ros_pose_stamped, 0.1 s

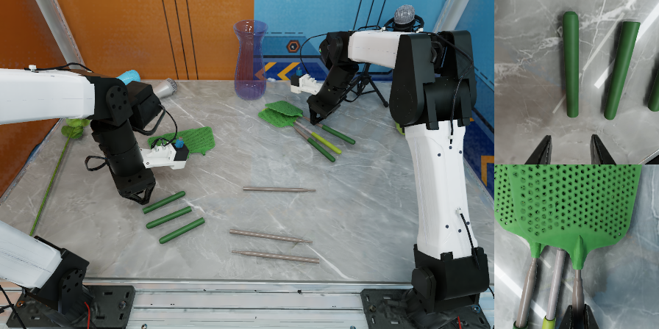R 494 -187 33, 17 20 -97, 75 -67 -1, 9. L 203 224 62, -1 0 -100, -84 -54 1, 31. Camera -157 -1 541, 68 1 -73, 1 -100 0
right_pose: {position: {x: 0.4942, y: -0.1870, z: 0.0332}, orientation: {x: -0.905, y: -0.405, z: -0.117, w: 0.057}}
right_gripper: {position: 0.0087}
left_pose: {position: {x: 0.2028, y: 0.2242, z: 0.0623}, orientation: {x: 0.876, y: -0.481, z: -0.005, w: 0.003}}
left_gripper: {position: 0.0312}

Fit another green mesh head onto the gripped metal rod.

right_pose: {position: {x: 0.4936, y: -0.1873, z: 0.0268}, orientation: {x: -0.910, y: -0.397, z: -0.110, w: 0.053}}
right_gripper: {position: 0.0000}
left_pose: {position: {x: 0.2028, y: 0.2242, z: 0.0625}, orientation: {x: 0.876, y: -0.481, z: -0.005, w: 0.003}}
left_gripper: {position: 0.0323}
